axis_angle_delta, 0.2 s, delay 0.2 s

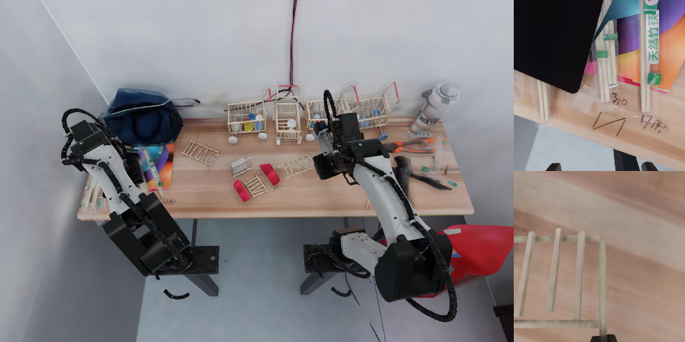R 234 -182 134, 39 13 -91, 36 -93 2, 3. L 188 367 133, 19 8 -98, 36 -93 0, 46. Camera -193 18 894, 48 -1 -88, -1 -100 0

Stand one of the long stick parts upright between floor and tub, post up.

right position: -1.9 2.1 1.1; rotation: -0.07 0.55 -0.83 20.6; gripper: 0.0
left position: -0.3 4.1 0.9; rotation: -0.18 0.05 -0.98 5.0; gripper: 4.8
